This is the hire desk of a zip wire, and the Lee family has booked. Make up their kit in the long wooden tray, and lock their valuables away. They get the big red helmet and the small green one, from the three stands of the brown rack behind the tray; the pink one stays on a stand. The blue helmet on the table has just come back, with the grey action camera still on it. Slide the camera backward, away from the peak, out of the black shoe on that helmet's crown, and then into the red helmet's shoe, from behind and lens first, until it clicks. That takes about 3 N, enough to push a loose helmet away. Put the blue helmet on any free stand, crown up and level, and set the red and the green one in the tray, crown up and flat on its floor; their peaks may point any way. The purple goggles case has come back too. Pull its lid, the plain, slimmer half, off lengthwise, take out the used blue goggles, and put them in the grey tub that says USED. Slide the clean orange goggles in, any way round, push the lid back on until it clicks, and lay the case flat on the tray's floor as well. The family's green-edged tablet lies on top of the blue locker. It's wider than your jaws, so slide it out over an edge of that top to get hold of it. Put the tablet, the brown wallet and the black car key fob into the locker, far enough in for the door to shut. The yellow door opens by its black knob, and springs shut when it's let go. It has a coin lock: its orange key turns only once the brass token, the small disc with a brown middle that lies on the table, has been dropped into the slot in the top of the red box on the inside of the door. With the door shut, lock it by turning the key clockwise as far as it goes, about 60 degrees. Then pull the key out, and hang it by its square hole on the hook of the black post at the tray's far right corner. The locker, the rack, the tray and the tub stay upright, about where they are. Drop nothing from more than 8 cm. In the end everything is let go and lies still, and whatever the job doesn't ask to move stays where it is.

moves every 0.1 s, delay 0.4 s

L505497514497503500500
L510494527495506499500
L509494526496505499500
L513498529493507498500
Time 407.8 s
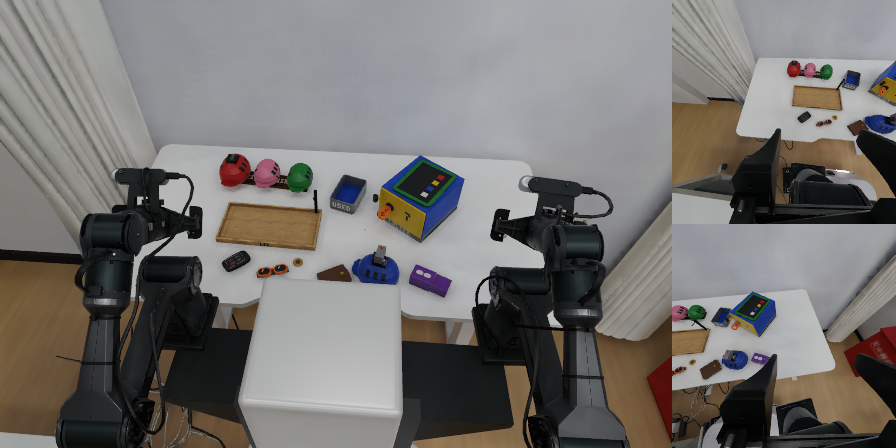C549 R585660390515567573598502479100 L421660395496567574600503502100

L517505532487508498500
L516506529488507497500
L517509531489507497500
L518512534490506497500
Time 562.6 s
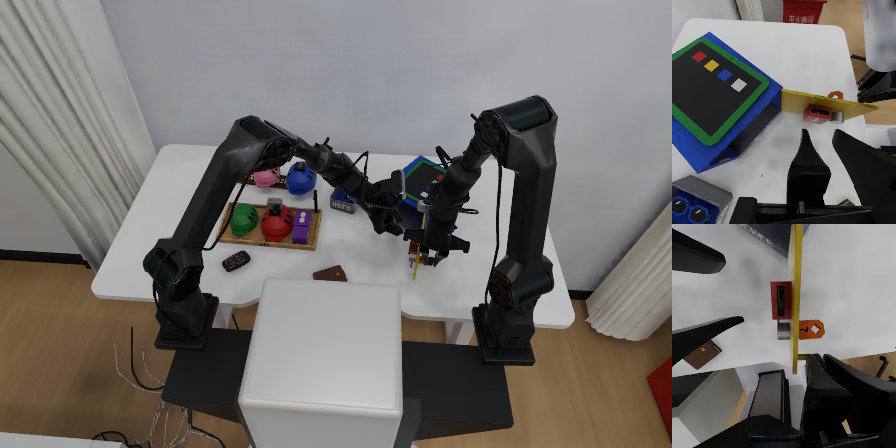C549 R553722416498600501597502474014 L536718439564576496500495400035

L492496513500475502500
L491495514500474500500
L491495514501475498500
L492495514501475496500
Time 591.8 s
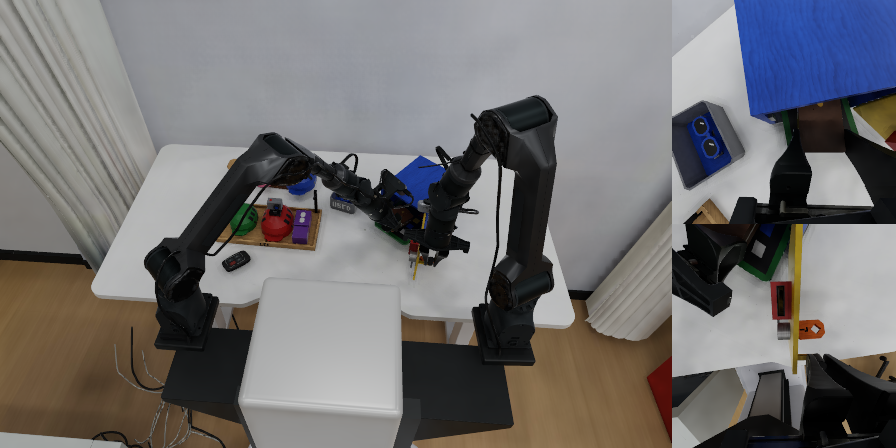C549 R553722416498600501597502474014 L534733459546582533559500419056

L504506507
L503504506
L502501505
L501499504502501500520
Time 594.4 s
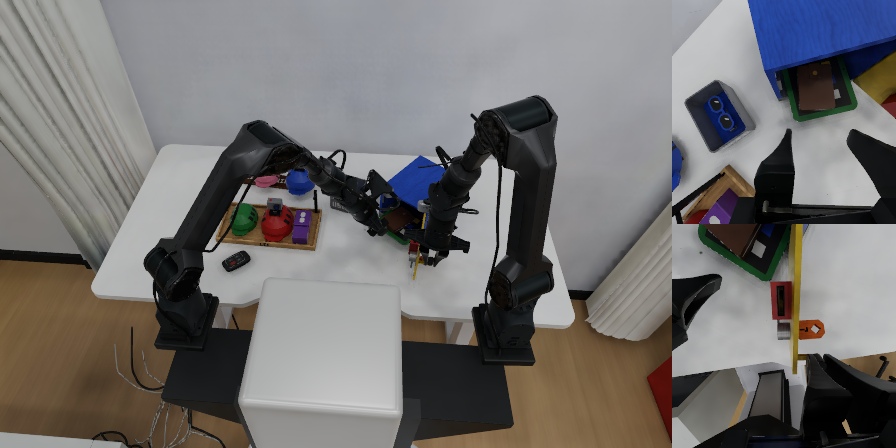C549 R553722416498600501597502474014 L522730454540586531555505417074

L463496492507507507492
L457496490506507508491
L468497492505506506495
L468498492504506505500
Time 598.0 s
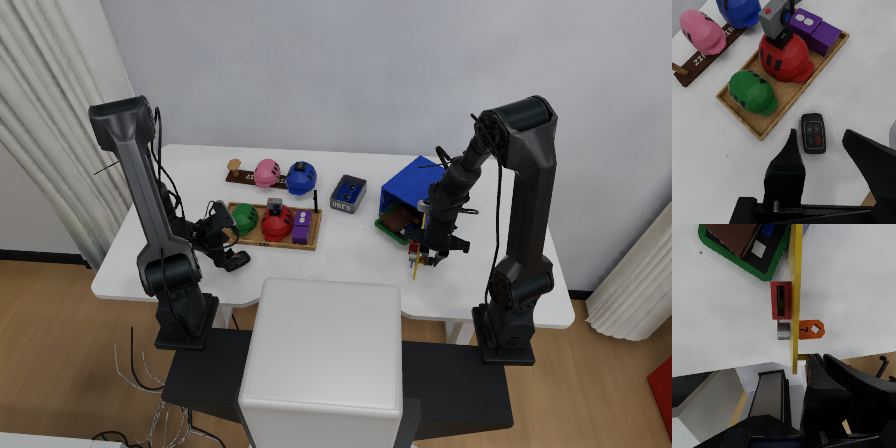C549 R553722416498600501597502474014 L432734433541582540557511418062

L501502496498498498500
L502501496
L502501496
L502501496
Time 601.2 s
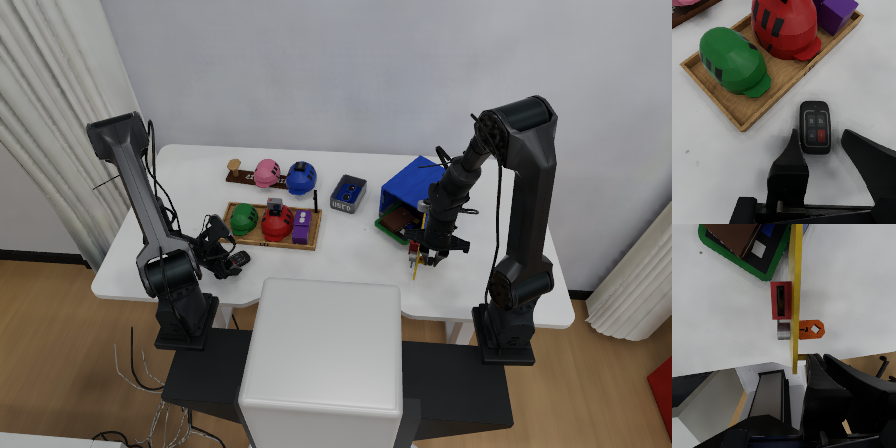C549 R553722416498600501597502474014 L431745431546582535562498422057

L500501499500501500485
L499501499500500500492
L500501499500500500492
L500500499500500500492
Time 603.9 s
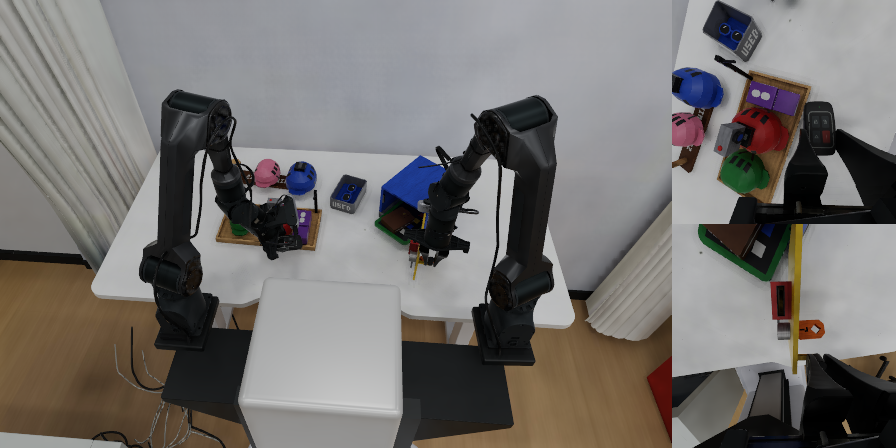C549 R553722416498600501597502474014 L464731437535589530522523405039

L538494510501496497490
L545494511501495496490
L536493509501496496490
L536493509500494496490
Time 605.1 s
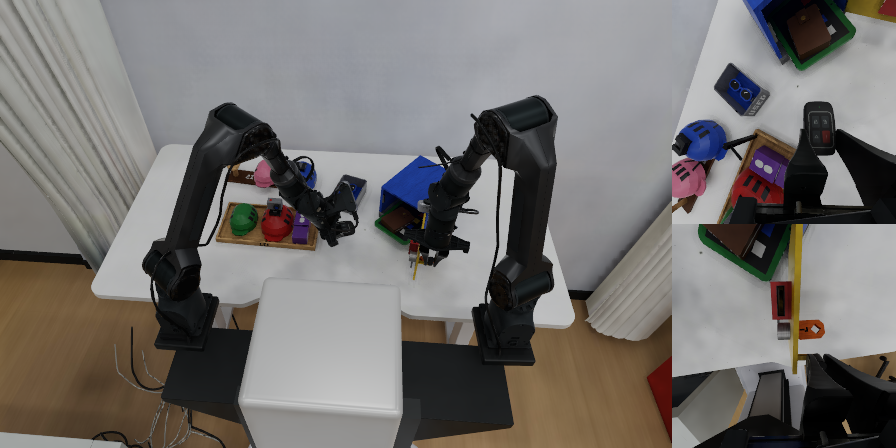C549 R553722416498600501597502474014 L499729447536587535530525408039

L540493512494490494490
L538493511494491494490
L539492513495490492490
L541492515495489490490
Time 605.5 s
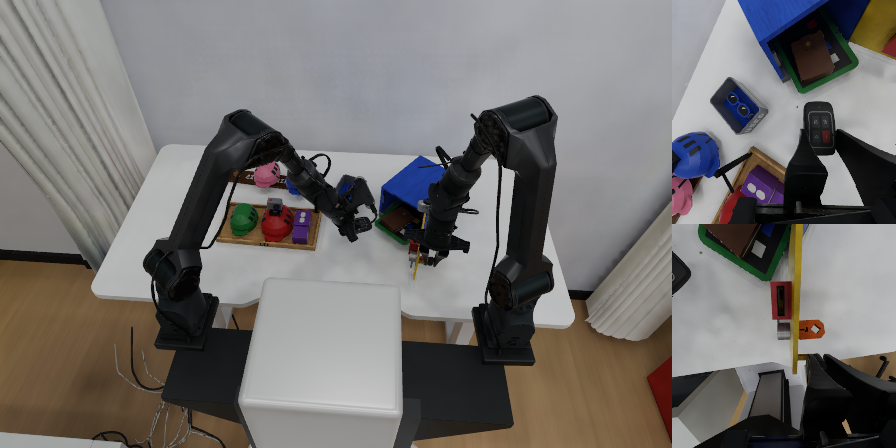C549 R553722416498600501597502474014 L509729450538586535537521409039

L537492514496489491490
L536491513496490490490
L533491513497491490490
L531491512498493491490
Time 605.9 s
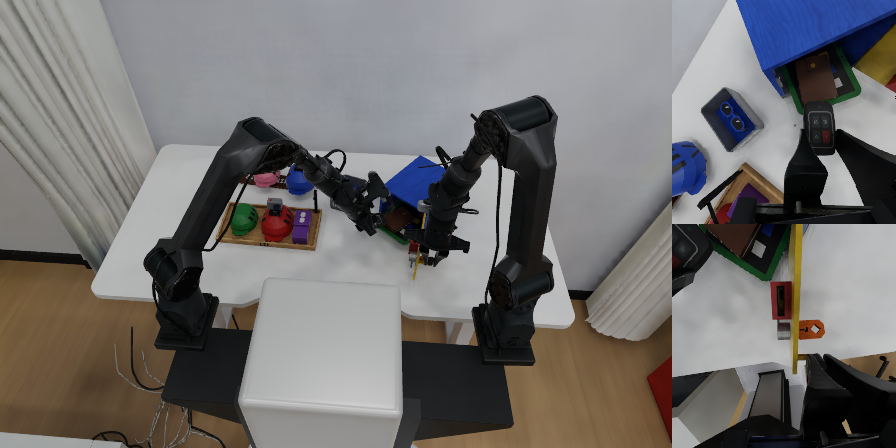C549 R553722416498600501597502474014 L521730455538586533546513412039

L527491510498494492490
L522490507499495493490
L517492506499496494490
L514494506500497495490
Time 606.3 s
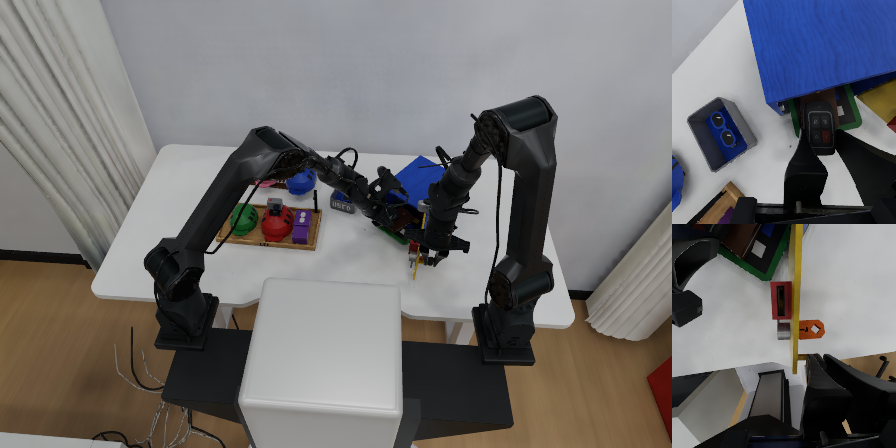C549 R553722416498600501597502474014 L530731459541585533556505417039

L512494505501498496490
L511494506501499497490
L511495506501499497490
L511497506501499497490
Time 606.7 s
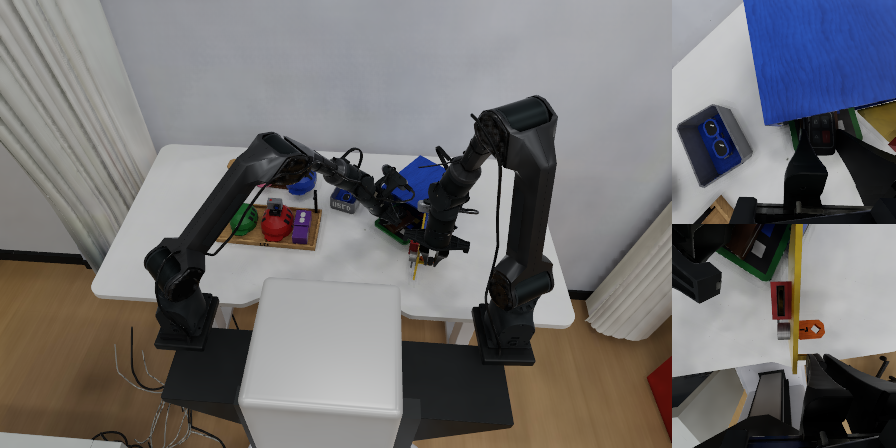C549 R553722416498600501597502474014 L534732462543584533559502419039

L509500505501499497490
L507499503
L505499502
L504499501500499499520
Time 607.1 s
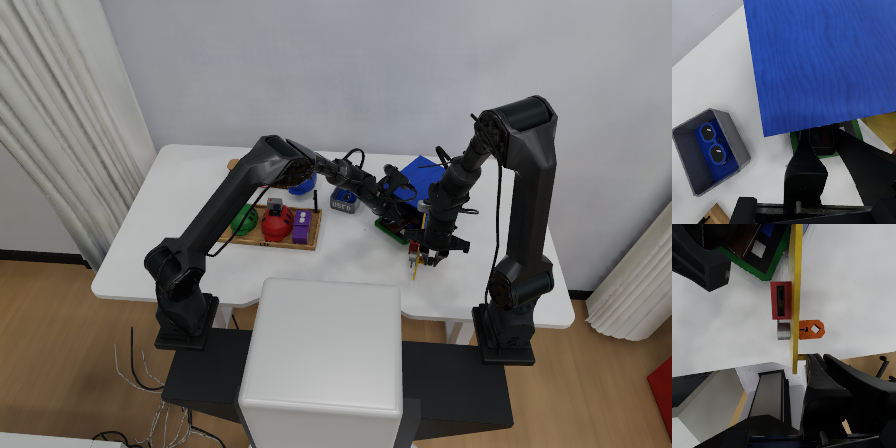C549 R553722416498600501597502474014 L536732463544583534560501420039

L504499500500499499520
L503497500501499499513
L505493502
L506492502
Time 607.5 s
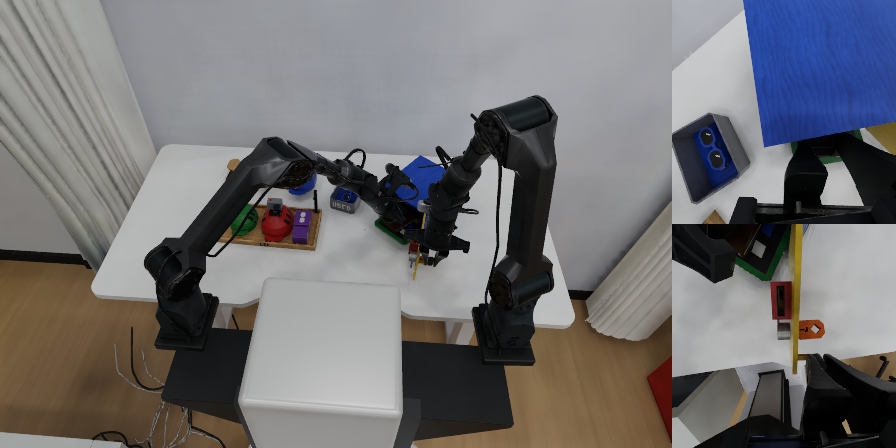C549 R553722416498600501597502474014 L537733464545583534560501420042

L506492501
L505492501
L504493501
L503494502
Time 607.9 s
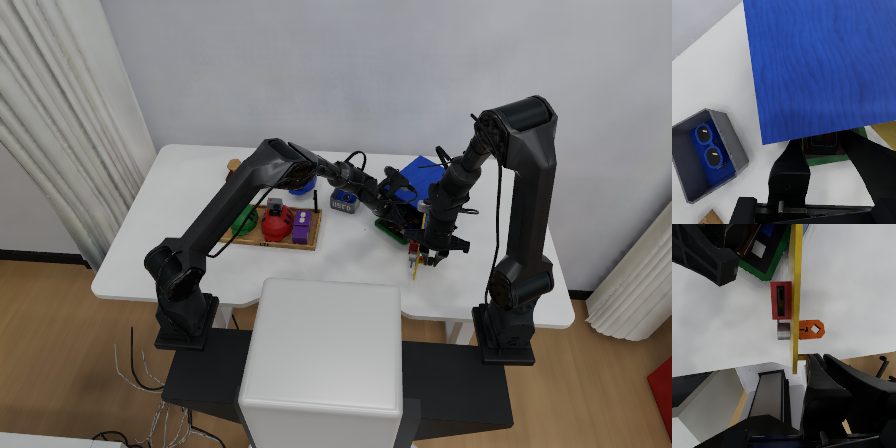C549 R553722416498600501597502474014 L537735464543583534561501421057

L502495502
L501497501
hold
hold
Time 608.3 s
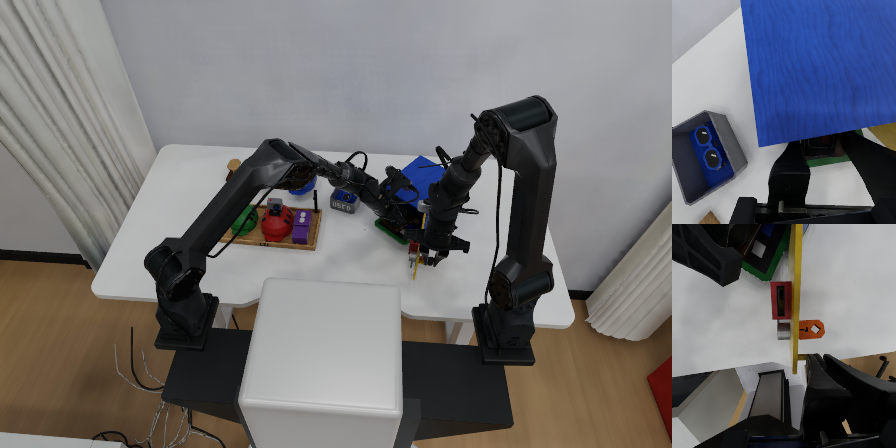C549 R553722416498600501597502474014 L538734464544583535561501421057

hold
hold
hold
L488498491498500502500
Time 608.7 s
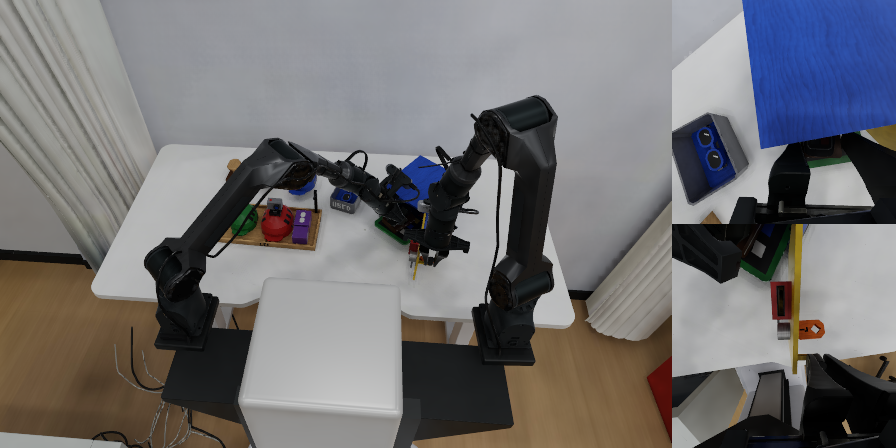C549 R553722416498600501597502474014 L538733464545582535561501421057

L476495482496500504500
L477497484496500504500
L478504479494497506500
L478510473493494507500
L476517467491491508500
L475523464491491510500
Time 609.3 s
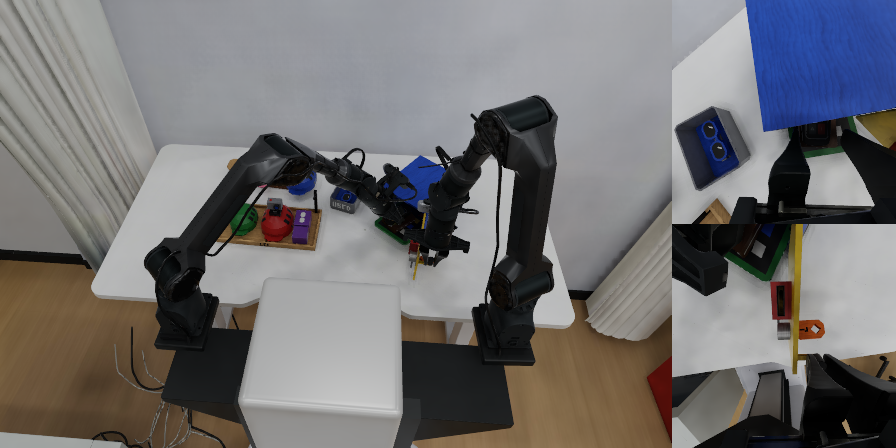C549 R553722416498600501597502474014 L535731462543583534561501421057

L481533475492491509500
L487541486493491508500
L495533499495492505500
L500524506497493504500
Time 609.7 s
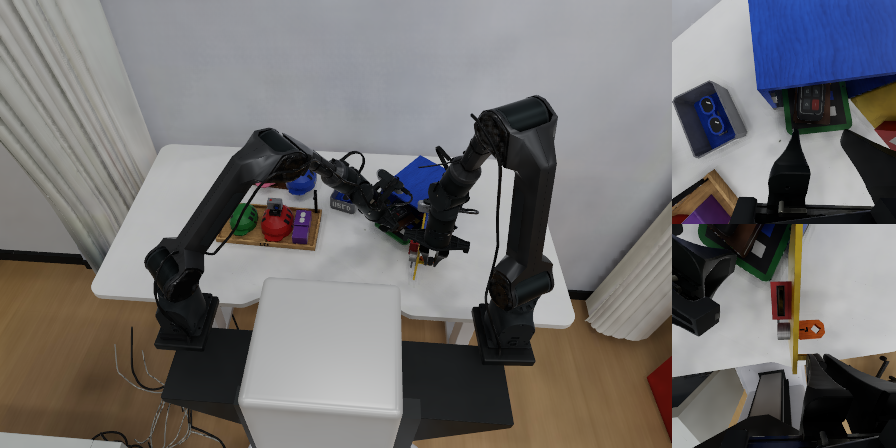C549 R553722416498600501597502474014 L530732454537587532566499425057

L505513510499495502500
L507508512500497501500
L507508512501498501500
L505510511501499502500
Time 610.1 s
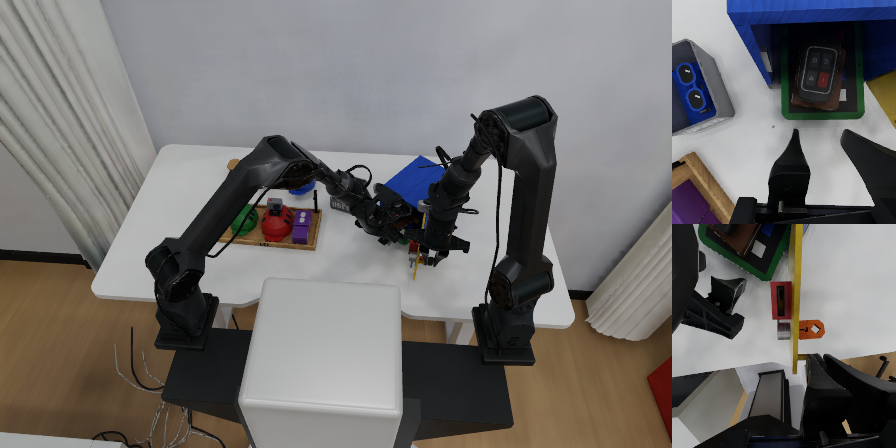C549 R553722416498600501597502474014 L528739451530590530572499431057

L504511512500499502500
L504510512500500502500
L500510508
L500510507
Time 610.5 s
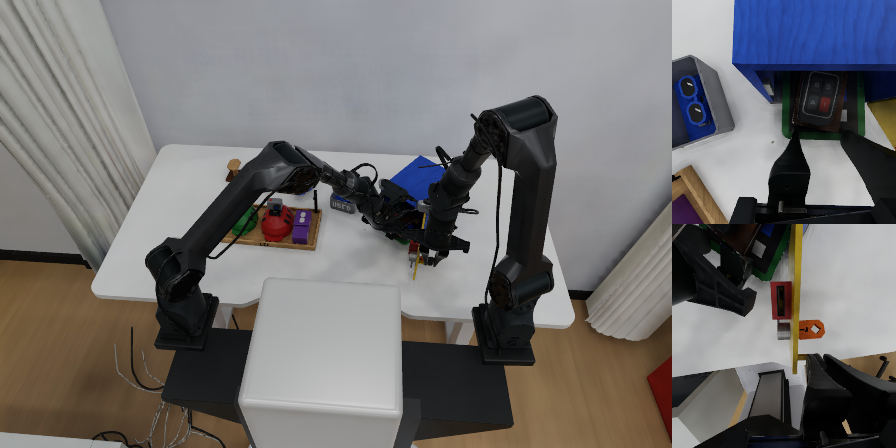C549 R553722416498600501597502474014 L533739456532589533575498433057

L500509507498499502500
L500509508498499502500
L497509505498499503500
L496509504498499503500
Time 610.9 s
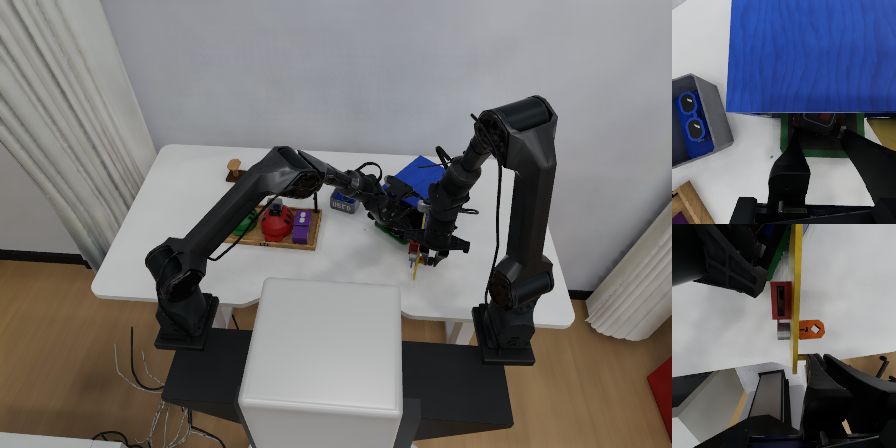C549 R553722416498600501597502474014 L537739459533588535574499433057

L496510504498499503500
L498510504498499503500
L498510505498500503500
L497510504498500503500
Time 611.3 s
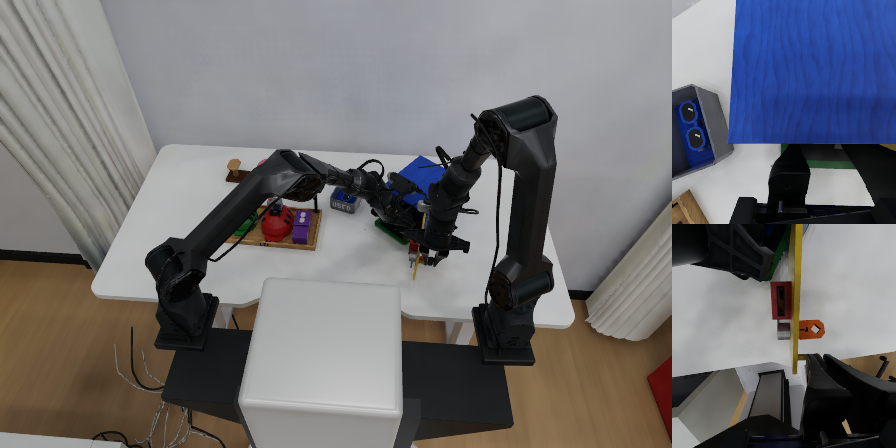C549 R553722416498600501597502474014 L539738462533588536574499433057

L495511502497500503500
L493512500497499502500
L492512499497499502500
L492512499498499503500
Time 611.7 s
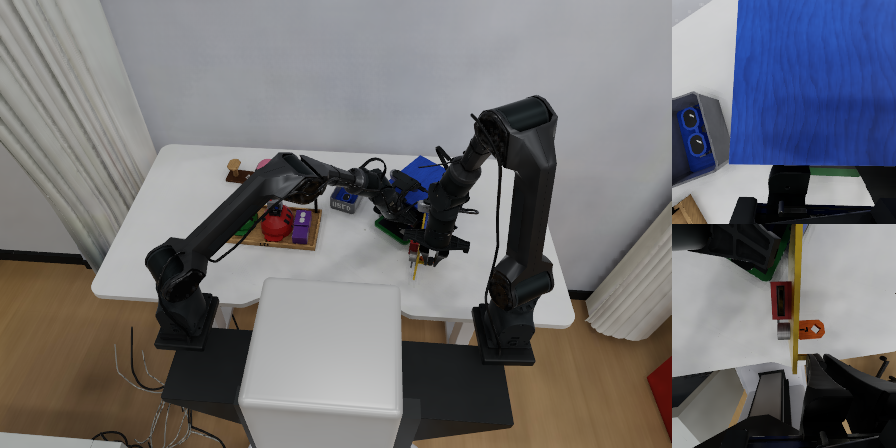C549 R553722416498600501597502474014 L541738464533587536574500433057

L492512499498499503500
L492512499498499503500
L493510499498499502500
L495506499
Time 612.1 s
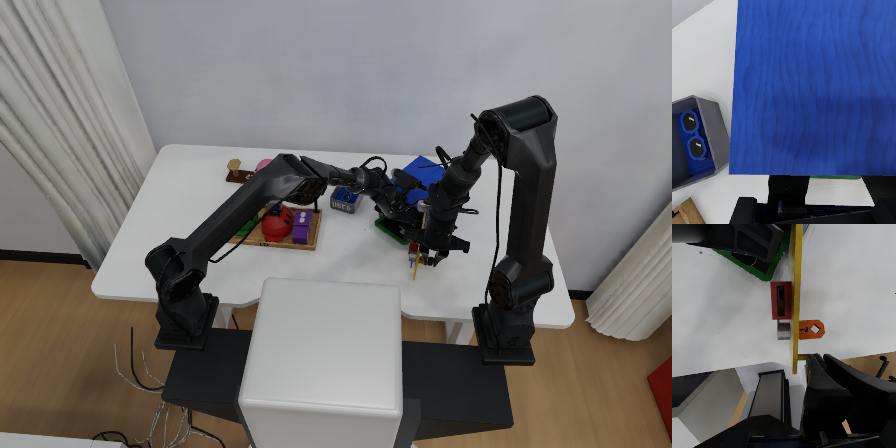C549 R553722416498600501597502474014 L542738464533588536574499433057

L495506499
L495506499
L495505499
L496505499
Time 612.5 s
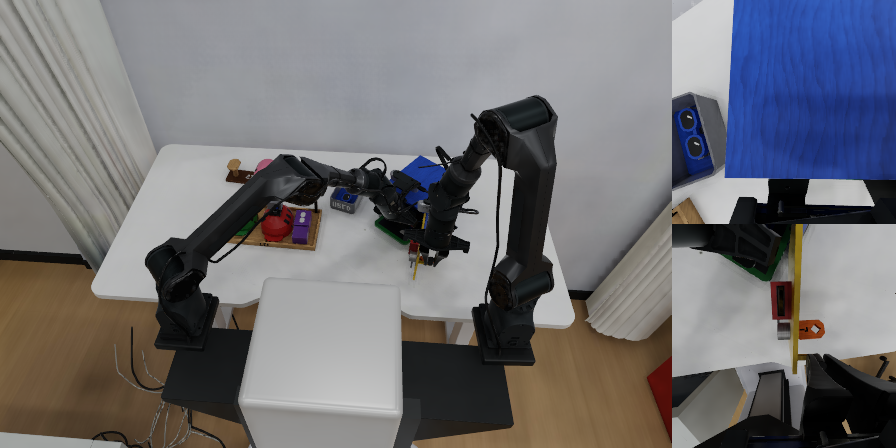C549 R553722416498600501597502474014 L541739464532588535574500433057

L496505499
L496504499
L496504499
L497504499
L497504499
L497504499
L497503499
L497503499
L497503499
L497503499
L498503499
L498503499
L498502500
L499502500
L499502500
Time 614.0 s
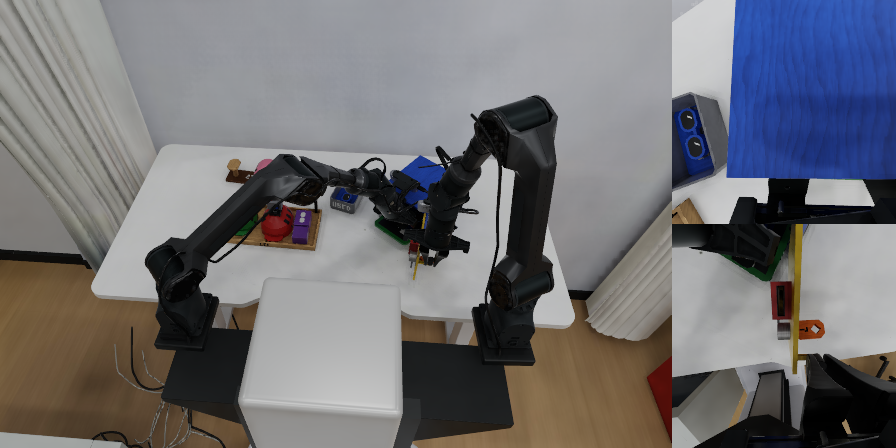C549 R553722416498600501597502474014 L541739464532588535574499433057

L499502500
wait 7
L497489498501501500500
L495476496502503499500
L488478487501504500500
L488479480501505499500
L491479476502506497500
L493479475503507496500
L495478477504507495500
L501475481505507494500
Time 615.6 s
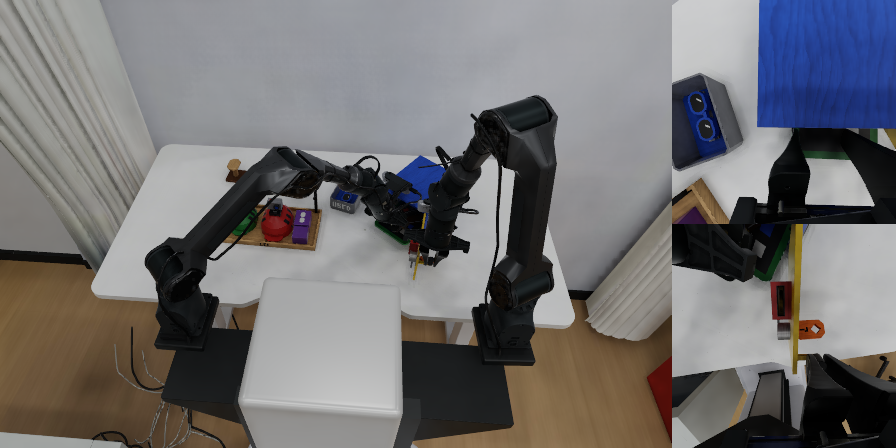C549 R553722416498600501597502474014 L533739461528591532575501433057

L512470489506506492500
L522476498506504492500
L527482503506503492500
L529486505505502492500
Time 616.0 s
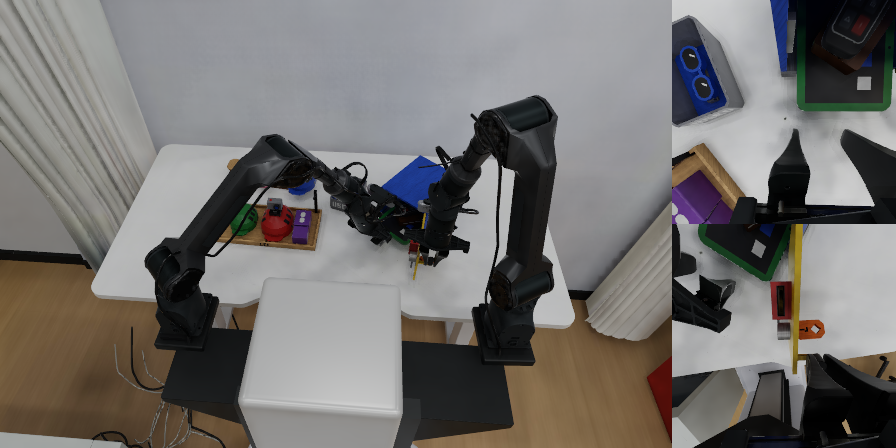C549 R553722416498600501597502474014 L523742452524593527573501431057

L528486505505502492500
L529486505505502492500
L530484506506502492500
L531485506506503492500
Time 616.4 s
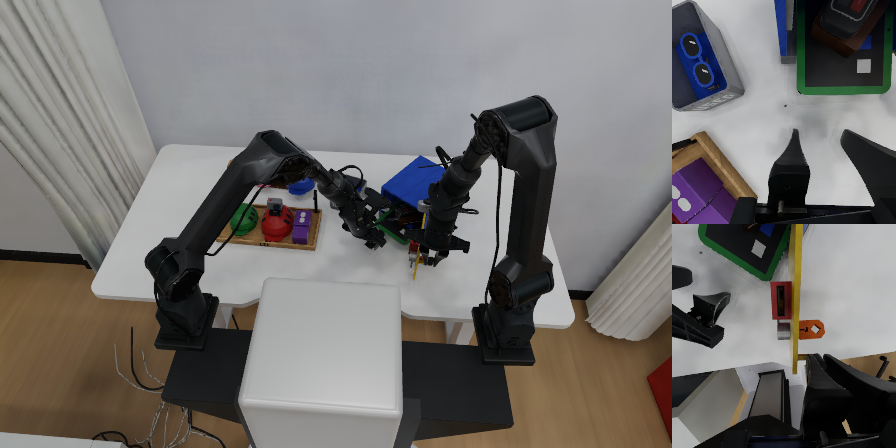C549 R553722416498600501597502474014 L519741448524593527572501431057

L531485506505503492500
L531486506505503492500
L531484506505503492500
L530482506505503492500
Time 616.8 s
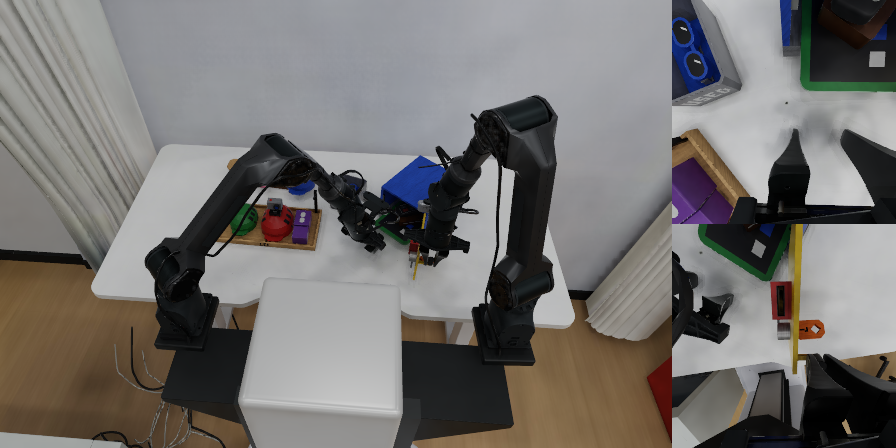C549 R553722416498600501597502474014 L518745448523594527574501432057

L530480505505503492500
L529480505505504493500
L528480505505504493500
L528480504505504493500
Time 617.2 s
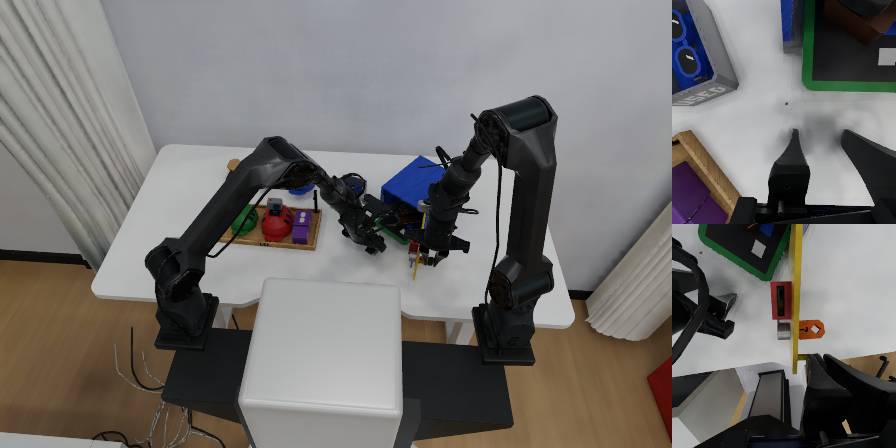C549 R553722416498600501597502474014 L519747448523594527574501433057

L523482503505503494500
L516486503504502495500
L509489504502501497500
L505492504
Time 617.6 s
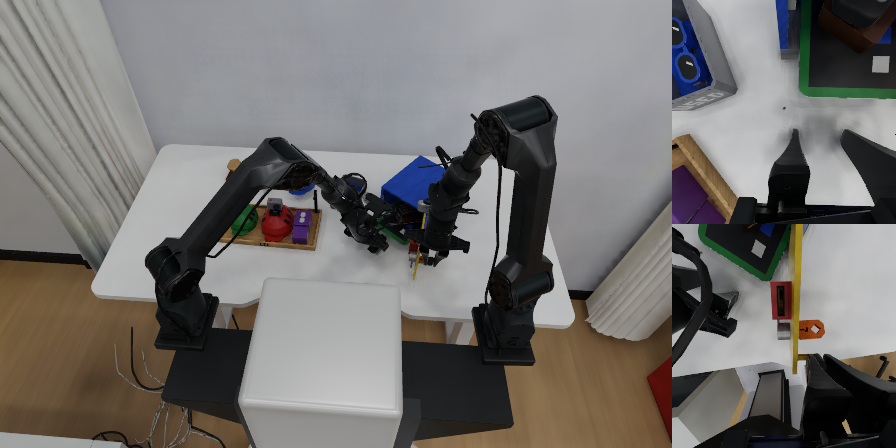C549 R553722416498600501597502474014 L520746449524593528574501433057

L503494503
L500497501
L498500500
L498501500
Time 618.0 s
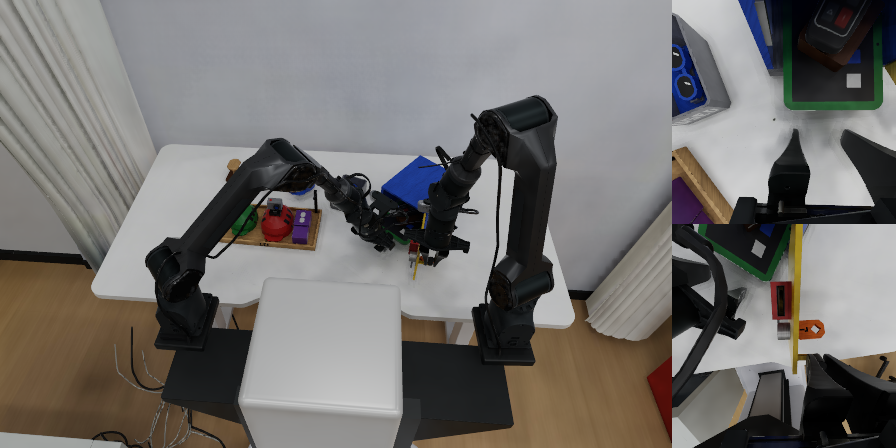C549 R553722416498600501597502474014 L526743449529591530572500431057

L497502500
L497502500
L498501500
L498501499
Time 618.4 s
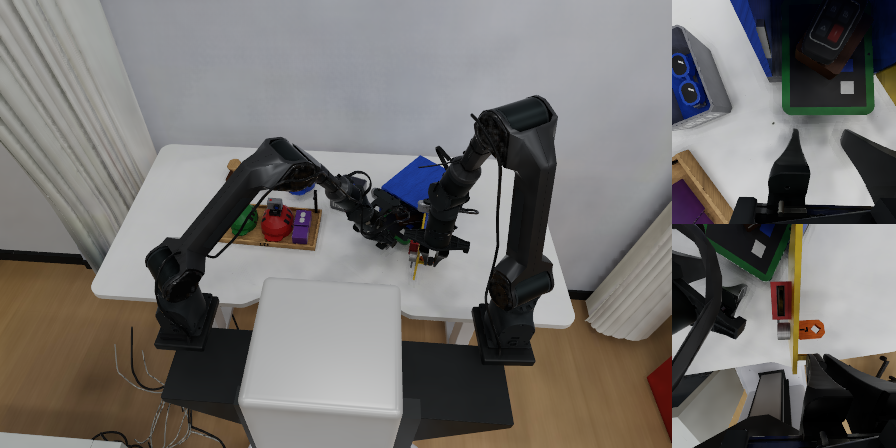C549 R553722416498600501597502474014 L527742450530590531572499431057

L498501499
hold
hold
L502502504501499500500
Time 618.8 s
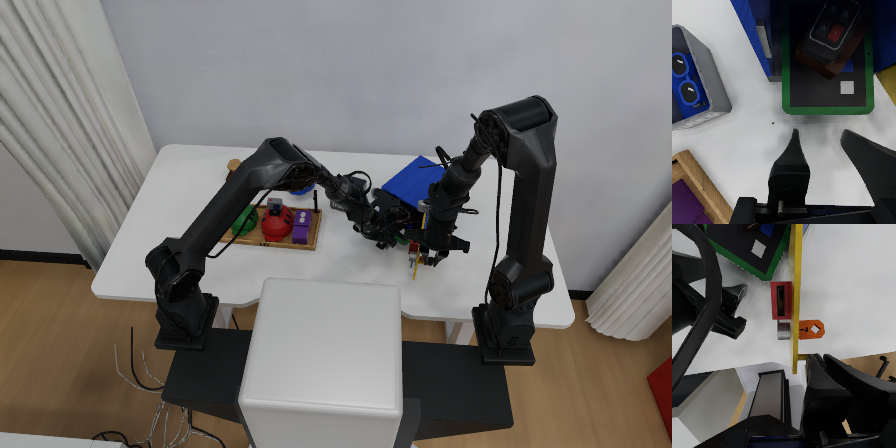C549 R553722416498600501597502474014 L527742449530590530572499431057

L505503510501498499500
L509503514501497499500
L511504514
L510505513501498500500
L510505512
L511504513
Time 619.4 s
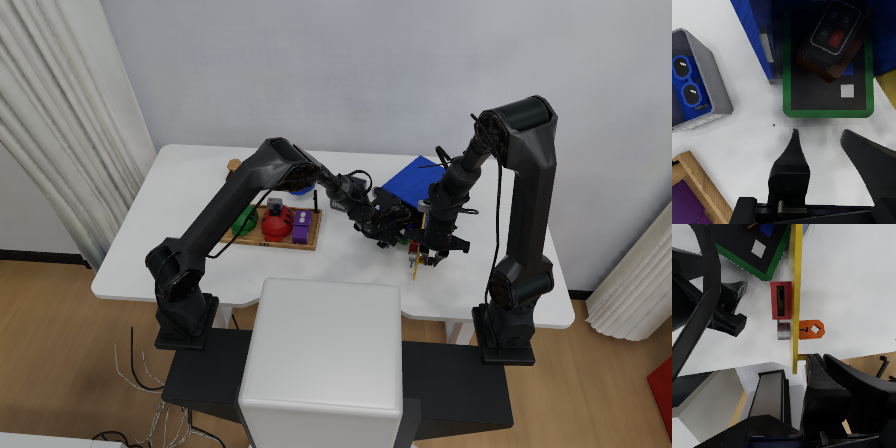C549 R553722416498600501597502474014 L527742450530590531573500431057

L513502514501499499500
L513501515
L513500515
L512500513
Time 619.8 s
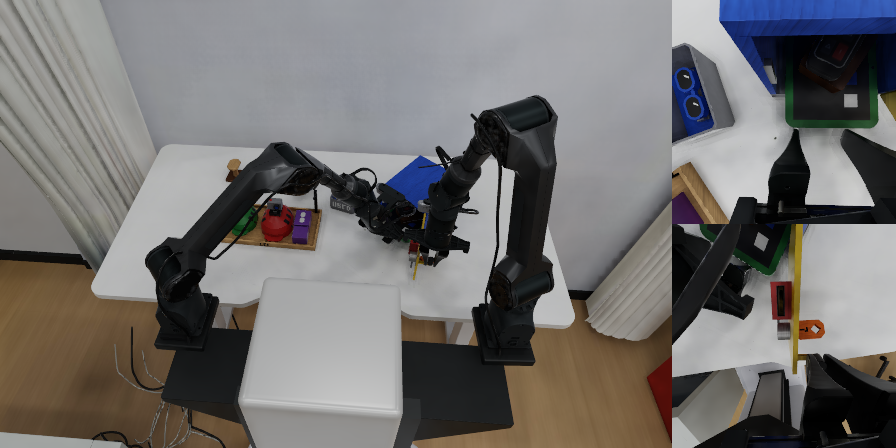C549 R553722416498600501597502474014 L531742455529590533574500433057

L510500511
L508500510
L506501507
L506501507
